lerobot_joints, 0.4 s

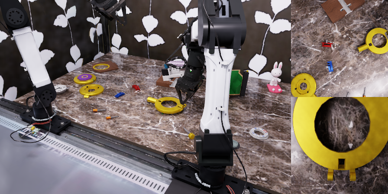R joints 28 104 74 -54 -8 -59, 295 -119 67, 1 17 -99, 100 -5 0, 54. L joints -33 81 106 -84 -4 -6, 261 148 332, 46 -22 -86, -44 -90 -1, 94. Camera -500 -400 527, 76 44 -48, 49 -87 -1
{"right_j1.pos": 28.3, "right_j2.pos": 104.0, "right_j3.pos": 73.6, "right_j4.pos": -54.3, "right_j5.pos": -7.9, "right_j6.pos": -58.8, "right_grip.pos": 57, "left_j1.pos": -32.9, "left_j2.pos": 80.6, "left_j3.pos": 106.4, "left_j4.pos": -84.0, "left_j5.pos": -4.4, "left_j6.pos": -5.8, "left_grip.pos": 100}

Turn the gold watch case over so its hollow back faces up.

{"right_j1.pos": 28.7, "right_j2.pos": 105.6, "right_j3.pos": 71.3, "right_j4.pos": -48.4, "right_j5.pos": -7.4, "right_j6.pos": -58.5, "right_grip.pos": 56, "left_j1.pos": -32.9, "left_j2.pos": 80.6, "left_j3.pos": 106.4, "left_j4.pos": -84.0, "left_j5.pos": -4.4, "left_j6.pos": -5.8, "left_grip.pos": 100}
